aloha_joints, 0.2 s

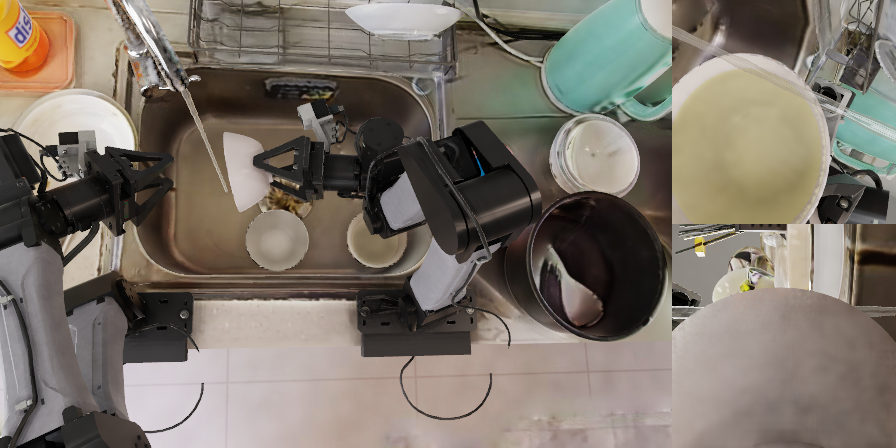R joints 20 107 16 73 -65 71, 217 16 294, 8 99 -13, 0 -13 -99, 91. L joints 23 46 29 -52 62 -42, 190 155 362, 50 -74 -46, 51 -17 84, 40. Camera -5 5 1049, 18 -12 -98, -2 -99 12
[0.408, 0.811, 0.509, -0.907, 1.075, -0.729, 0.44, 0.346, 1.870, 0.271, 1.271, -1.128, 1.242, 0.99]

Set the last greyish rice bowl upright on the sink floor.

[0.407, 0.806, 0.498, -0.900, 1.103, -0.732, 0.44, 0.337, 1.859, 0.269, 1.268, -1.155, 1.228, 0.55]
